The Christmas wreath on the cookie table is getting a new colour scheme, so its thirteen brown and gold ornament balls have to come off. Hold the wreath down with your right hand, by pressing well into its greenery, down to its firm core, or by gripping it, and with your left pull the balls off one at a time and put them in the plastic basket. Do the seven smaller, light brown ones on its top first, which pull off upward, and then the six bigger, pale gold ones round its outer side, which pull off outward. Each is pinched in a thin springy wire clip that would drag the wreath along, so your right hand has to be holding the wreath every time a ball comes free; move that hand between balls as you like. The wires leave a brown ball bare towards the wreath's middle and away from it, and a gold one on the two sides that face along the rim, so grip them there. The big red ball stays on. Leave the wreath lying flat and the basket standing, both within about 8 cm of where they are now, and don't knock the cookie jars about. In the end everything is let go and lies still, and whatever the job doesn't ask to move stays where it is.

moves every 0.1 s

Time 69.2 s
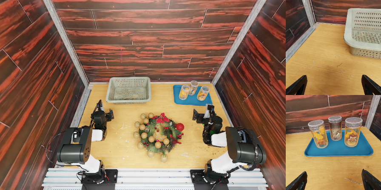C550 R599696379500524597600507498093 L427702382479540589597501522093

R490493496493502502495 L512496499497504501495
R480487493486504504495 L525493498494508502495
R474480491481506506490 L535487497491512503490
R478482491477509507490 L539480500490515504490
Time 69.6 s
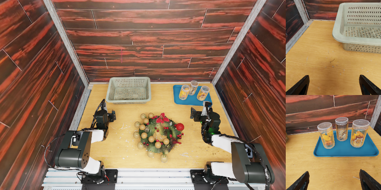C550 R590688378498530595599511499083 L434701381486545588599503514082

R484502487470512507490 L537481499488516505490
R486517482465513507490 L536488496486517506490
R487519479465513506490 L535494493484517506490
R488512479467513506490 L534495492483518506490
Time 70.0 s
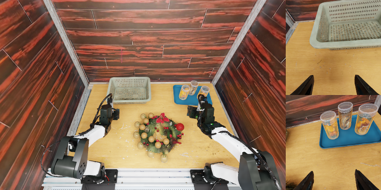C550 R582686376501554584598516488068 L446696382498555584600508497067

R488507480469513506490 L533493493484518506490
R487508480469512505490 L532490492485518506490
R486509478469512505490 L532490492485519506494
R485509477470511505490 L532491491485519506500
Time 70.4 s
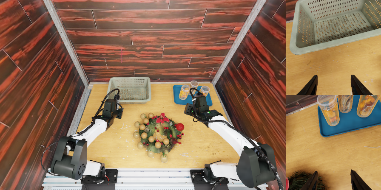C550 R575686373503575566595518476054 L456692381508565575597512479056

R485507477471511505490 L532493491484519506500
R485506477471511505490 L532498490483519506500
R483504476471510506490 L531499489482519506500
R480504476471510507490 L531498488482519506500
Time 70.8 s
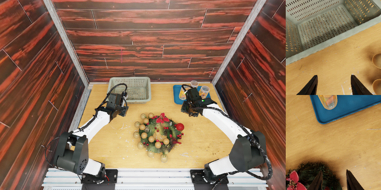C550 R569686371503589545592516463039 L466689381517575563591513460056

R478504474471509507490 L531496488483519506500
R477505474471509507490 L532496488483519506500
R476505472470509507490 L532496487483519506500
R476504472470509507490 L532496486482519506500
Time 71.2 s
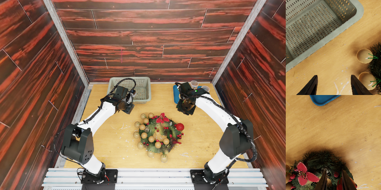C550 R561687368498598522587512452024 L477686380523584549581511443056

R475503471471508506490 L533495485483519506500
R476503472473508506490 L531495484484518505500
R481502474477506505491 L524497484486514504500
R484501475480505503493 L518499484487511504500
